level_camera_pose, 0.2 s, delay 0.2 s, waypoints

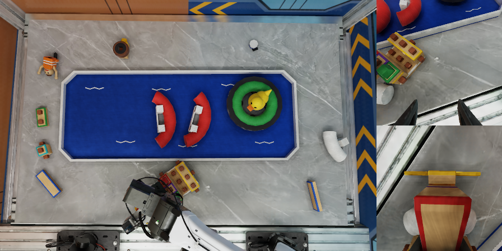R -93 794 -154, -23 97 -11, -58 -5 81, 31. L 47 754 -234, 19 70 69, 96 3 -29, 52. Camera 860, 1 100 10, 100 -1 0
R477699212477597489442495581031 L512688191519570569596503471052

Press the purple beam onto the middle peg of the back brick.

R484700206486598485428500569000 L512689192519568571595504470053
